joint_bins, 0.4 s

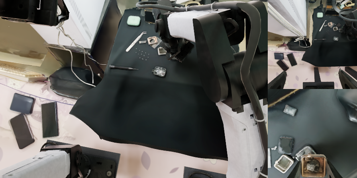R joints 27 140 95 -37 21 60, 448 -41 52, 28 -25 -93, -58 -82 5, 43. L joints 12 77 98 -85 6 12, 269 243 426, 45 -1 -89, -2 -100 0, 92. Camera 60 6 681, 32 15 -94, 18 -98 -9

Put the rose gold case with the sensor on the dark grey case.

131 130 125 131 128 130 107 128 128 128 128 128 128 255
